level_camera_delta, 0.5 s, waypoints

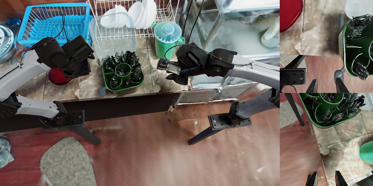R 123 702 387, -54 80 25, 17 -18 97, 28. L -249 690 398, 5 95 31, 97 -12 22, 29. Camera 930, -1 92 39, 100 1 0

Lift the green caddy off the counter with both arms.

R418505470500470498499 L534520490499496496499
